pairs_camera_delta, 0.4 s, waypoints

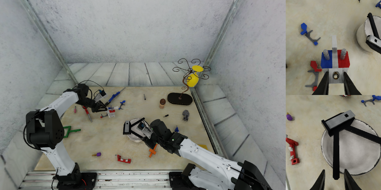R 6 253 675, -60 23 76, 50 -64 59, 32. L -264 93 791, 68 37 64, 47 45 -76, 21. Camera 792, 0 -66 -75

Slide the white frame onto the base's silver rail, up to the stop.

R: position x=-3 y=-3 z=+0 rotation rx=+1.1 ry=-0.5 rz=+0.3 grip=-1 | L: position x=+98 y=-11 z=-12 rotation rx=+21.3 ry=+25.8 rz=+9.3 grip=-21
